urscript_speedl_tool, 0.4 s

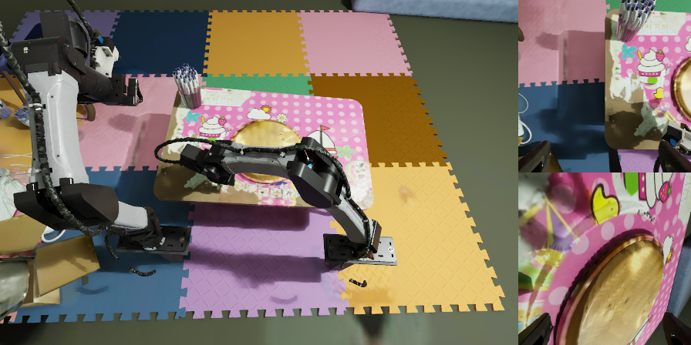R -76 768 448, 14 76 63, 19 -65 74, 93. L -338 521 482, 3 88 48, 100 -1 -4, 93. Camera 832, 1 89 46, 100 -1 0

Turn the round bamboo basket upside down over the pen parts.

speedl(in_tool([-0.049, 0.009, -0.152, -0.49, -0.01, -0.01]), a=5) # right
rq_move(1) # right
speedl(in_tool([0.000, 0.000, 0.000, 0.00, 0.00, 0.00]), a=5) # left
rq_move(0) # left
